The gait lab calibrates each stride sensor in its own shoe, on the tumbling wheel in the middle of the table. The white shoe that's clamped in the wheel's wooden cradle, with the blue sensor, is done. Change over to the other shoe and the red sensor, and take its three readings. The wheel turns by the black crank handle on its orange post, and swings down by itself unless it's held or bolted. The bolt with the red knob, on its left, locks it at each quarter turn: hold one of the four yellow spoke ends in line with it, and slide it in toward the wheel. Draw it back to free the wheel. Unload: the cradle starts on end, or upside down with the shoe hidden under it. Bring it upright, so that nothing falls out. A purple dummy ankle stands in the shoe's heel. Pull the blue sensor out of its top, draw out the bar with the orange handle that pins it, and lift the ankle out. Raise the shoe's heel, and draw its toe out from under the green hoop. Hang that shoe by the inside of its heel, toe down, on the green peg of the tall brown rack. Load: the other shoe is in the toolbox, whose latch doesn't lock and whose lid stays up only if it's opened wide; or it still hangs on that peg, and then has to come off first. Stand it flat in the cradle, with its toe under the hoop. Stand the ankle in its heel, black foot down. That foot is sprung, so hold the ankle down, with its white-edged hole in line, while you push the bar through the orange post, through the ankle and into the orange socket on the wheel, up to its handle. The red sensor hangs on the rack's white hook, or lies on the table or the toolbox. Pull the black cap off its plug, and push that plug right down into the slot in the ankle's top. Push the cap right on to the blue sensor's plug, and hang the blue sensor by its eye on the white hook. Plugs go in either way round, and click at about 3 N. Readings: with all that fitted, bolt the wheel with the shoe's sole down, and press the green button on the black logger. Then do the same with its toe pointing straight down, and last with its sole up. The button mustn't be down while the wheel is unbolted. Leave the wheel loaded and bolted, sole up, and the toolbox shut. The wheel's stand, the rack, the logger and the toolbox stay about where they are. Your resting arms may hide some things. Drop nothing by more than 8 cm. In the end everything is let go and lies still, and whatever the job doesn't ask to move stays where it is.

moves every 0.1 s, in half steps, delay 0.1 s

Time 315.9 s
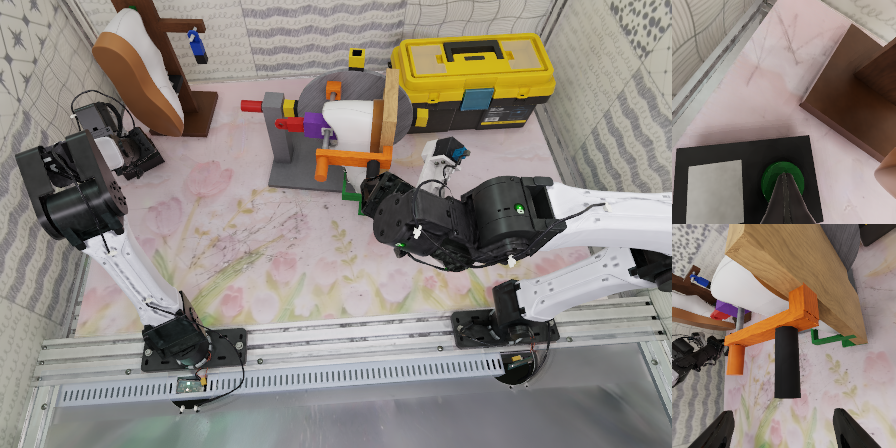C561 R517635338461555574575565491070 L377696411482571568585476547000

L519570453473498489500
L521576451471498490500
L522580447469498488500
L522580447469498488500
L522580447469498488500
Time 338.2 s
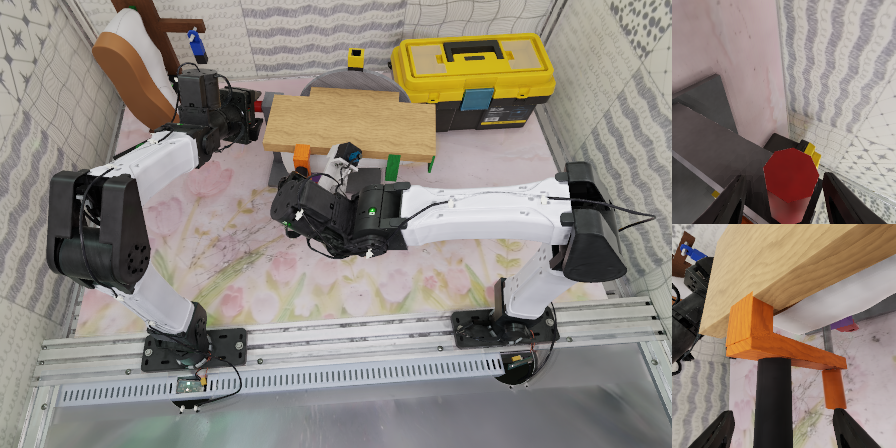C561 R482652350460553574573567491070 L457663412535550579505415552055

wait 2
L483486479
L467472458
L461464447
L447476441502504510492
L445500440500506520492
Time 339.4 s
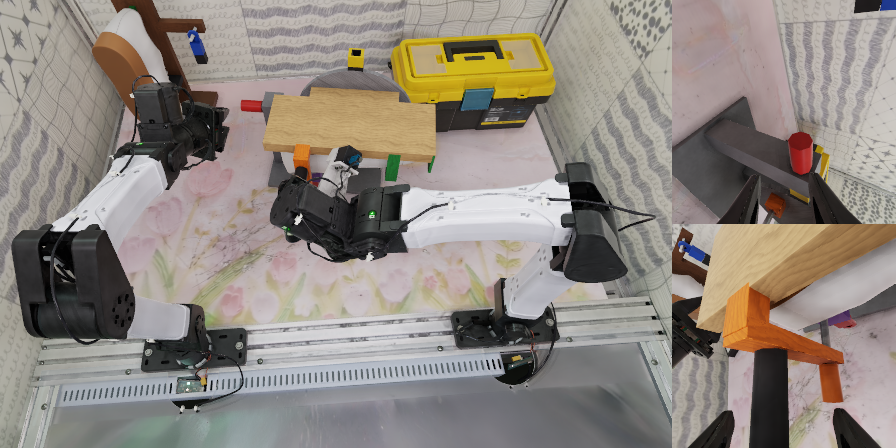C561 R483652349460554574574567491070 L442658398527552581516414549036

R532436457503504504500 L432536467498512539487
R533432461503504505500 L432536469497512537493
R536434458503504504500 L431538473495512538488
R539440459502506502500 L430538477496514540488
R539442459502506502500 L431536481495514538494
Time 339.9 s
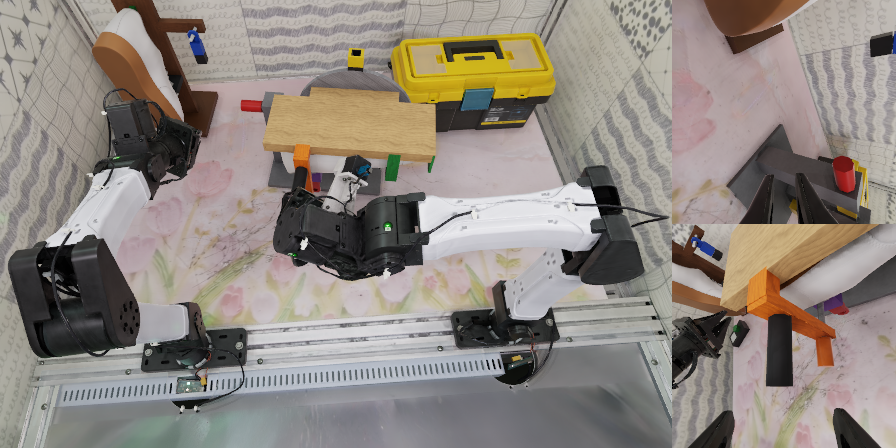C561 R486645338459554573574567492070 L425664392515558580537422550015

R534456475502506502500 L426542488493514538494
R529468492502506502500 L425546495492516538494
R523476503504504501500 L427550501489516537500
R517474503 L429546510489516537496
R513474503 L427538521492516538500
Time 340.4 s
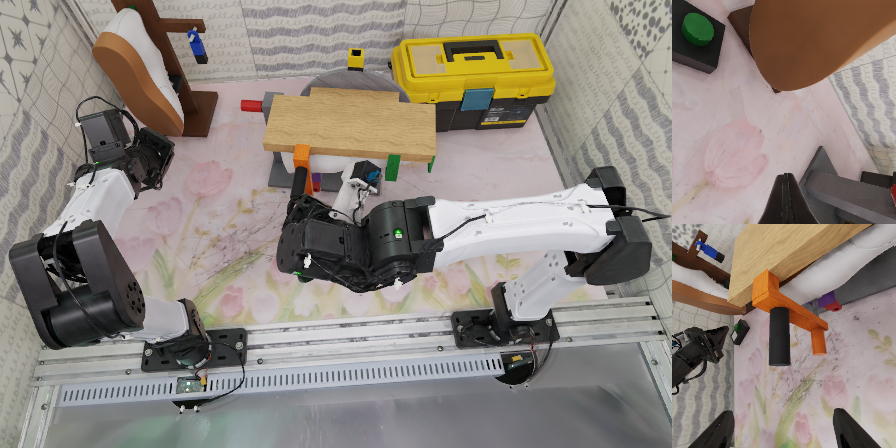C561 R489642334460555573574567491070 L408672390504564577555435552001

R513476502 L422528530495516538500
R509480502 L419522541496514540500
R504484499 L416518550496512542500
R502490498 L415518556496512542500
R500496498 L435510544499510533500
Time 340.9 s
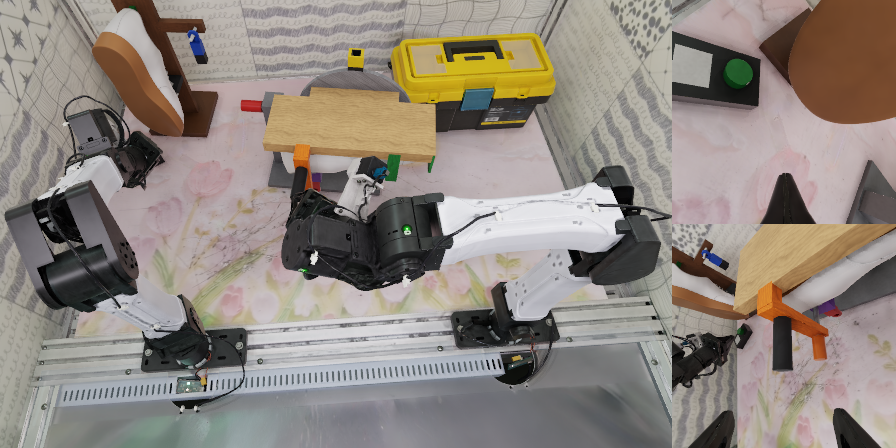C561 R490639334460553575573568491070 L395680394496570571570451552000

L436512546498508531500
L434514554496508531500
L427518564494508532500
L435518554493506528500
L449520541495506524500
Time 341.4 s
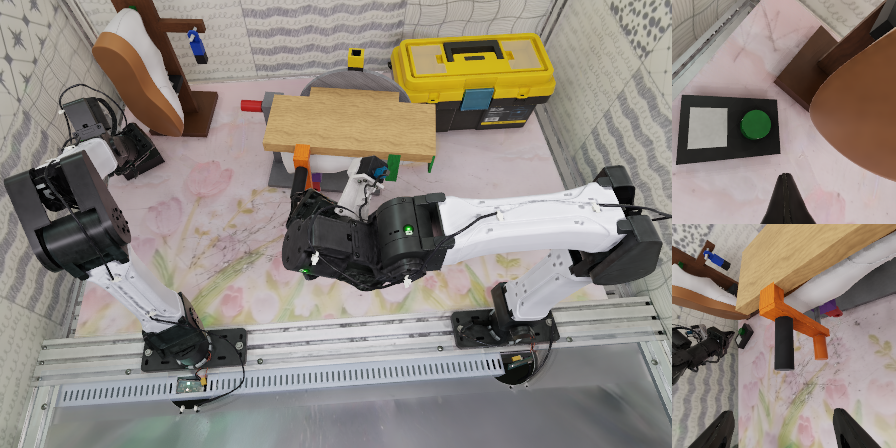C561 R490639334460553575573568492070 L385684403489572569580465549000

L460522535498504519500
L464524534497504515500
L468524531498502513500
L473514528500502510500
L478512521502500508500
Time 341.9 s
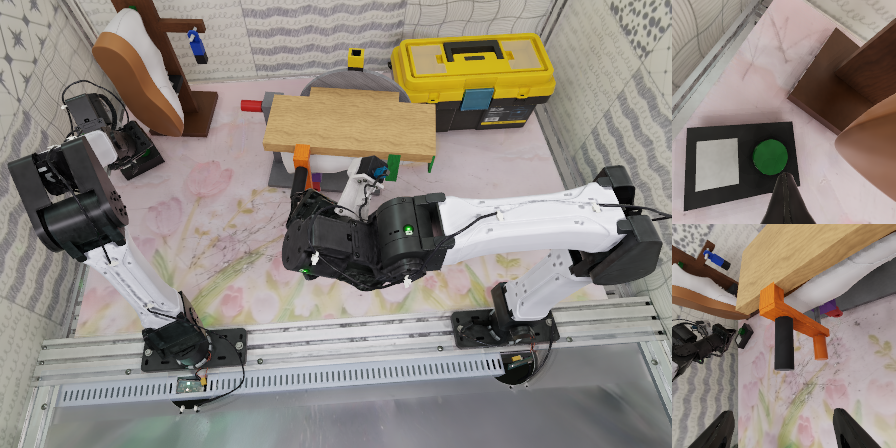C561 R490639334460553575573568492070 L380689408485573567584473548000

L481514518504500507500
L483518518503500505500
L485522515
L486526513
L488524511
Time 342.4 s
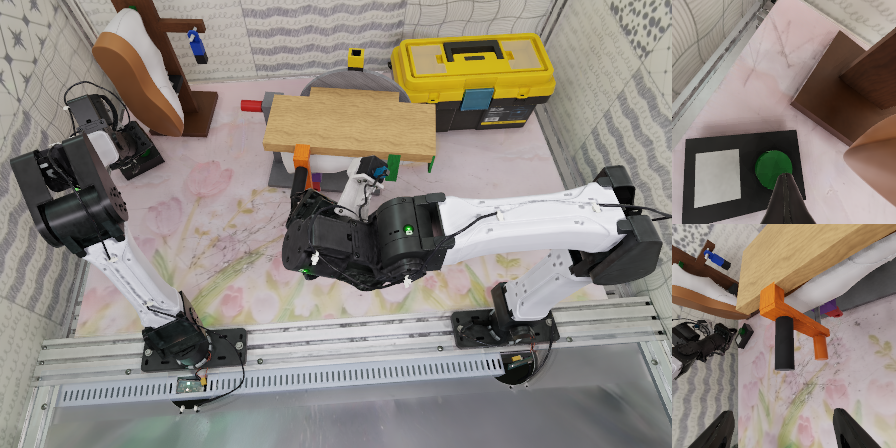C561 R490639334460553575573568492070 L379691410484572567584474547000

L489520508
L491516506
L491516506
L491516504
L493516504
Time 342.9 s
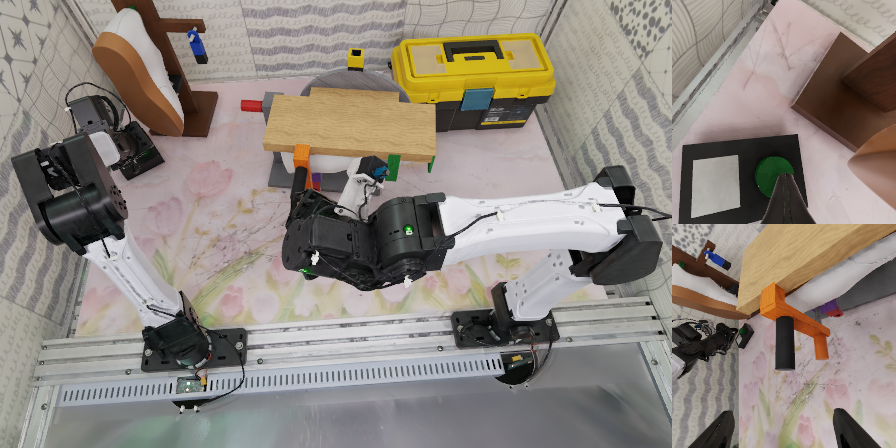C561 R490639334460553575573568492070 L378692411484572568584475547000

L494508501
L495498503
L494496501
L496498501
hold
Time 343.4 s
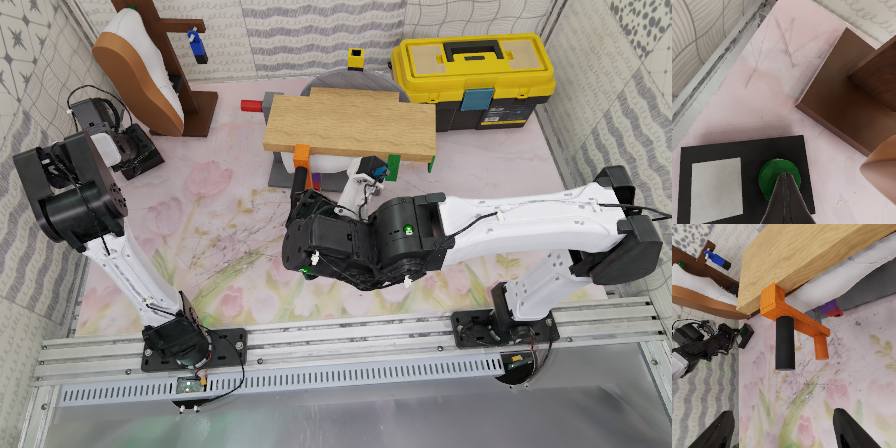C561 R490639334460553575573568492070 L377694411483572567585475547000

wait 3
L502510500498500498500
L502522498495500497500
L506534489491500496500
L508540480489500496500
L511544473487500495500
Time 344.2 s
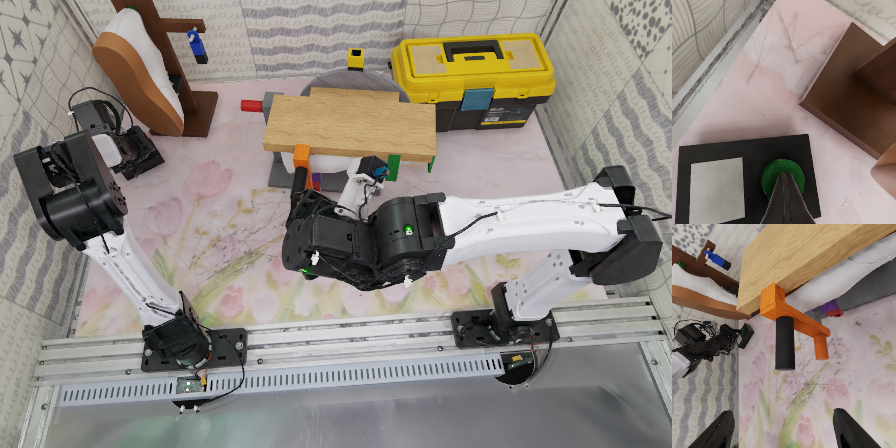C561 R490639334460553575573568492070 L377696411483573567585476548000

L516554466484500493500
L516560460482498491500
L516560460482498491500
L518564458480498490500
L519568453477498488500
